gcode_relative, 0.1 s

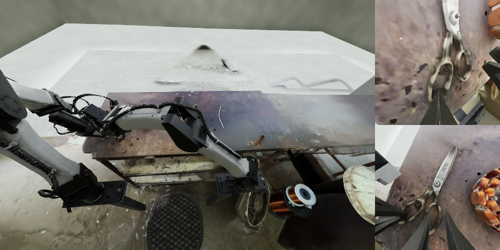R 287 253 50, 62 29 -73, 28 -95 -14, 28. L 259 345 15, 6 -49 -87, -29 -84 46, 0. Camera -110 -32 549, 61 -8 -79, -8 -100 4

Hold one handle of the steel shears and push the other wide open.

T1 G91 G1 X0.0 Y0.3 Z1.8 A0.1 B-0.1 C0.0 S28.1
T2 G91 G1 X0.1 Y-0.1 Z0.7
